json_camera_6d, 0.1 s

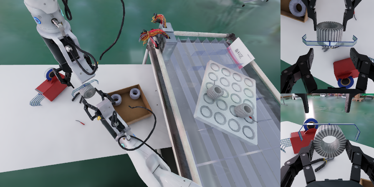R -231 0 560, -68 -65 35, 73 -54 41, 62. L -249 -51 517, -15 46 87, -70 57 -42, 71. Camera 717, 15 -47 -87
{"right": {"position": [-0.231, 0.000, 0.560], "rotation": [0.078, -0.535, -0.842, 0.731, -0.543, 0.413], "gripper": 0.062}, "left": {"position": [-0.249, -0.051, 0.517], "rotation": [0.695, 0.678, -0.240, -0.703, 0.572, -0.422], "gripper": 0.071}}

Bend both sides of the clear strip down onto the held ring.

{"right": {"position": [-0.231, -0.001, 0.560], "rotation": [0.079, -0.535, -0.841, 0.731, -0.542, 0.413], "gripper": 0.045}, "left": {"position": [-0.250, -0.049, 0.516], "rotation": [0.670, 0.697, -0.255, -0.727, 0.548, -0.414], "gripper": 0.073}}
